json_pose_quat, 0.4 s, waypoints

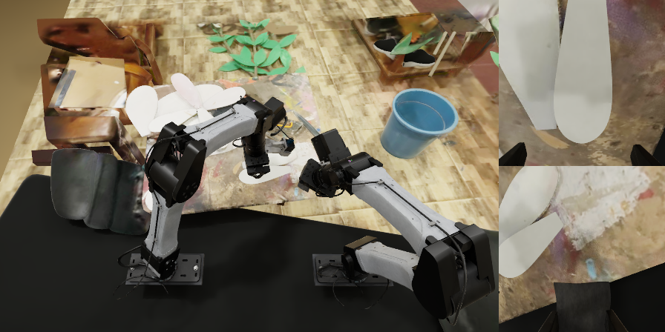R 227 -144 98, 33 25 -91, -39 -84 -37, 37. L 302 7 69, 0 0 -100, -98 -18 0, 82. Camera -144 6 843, 50 2 -87, 1 -100 -2
{"right": {"position": [0.227, -0.144, 0.098], "rotation": [0.163, -0.951, 0.227, -0.133], "gripper": 0.037}, "left": {"position": [0.302, 0.007, 0.069], "rotation": [0.000, -0.768, 0.640, -0.001], "gripper": 0.082}}

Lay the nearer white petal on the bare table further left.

{"right": {"position": [0.227, -0.144, 0.099], "gripper": 0.032}, "left": {"position": [0.300, 0.006, 0.016], "rotation": [-0.003, -0.765, 0.644, 0.008], "gripper": 0.081}}
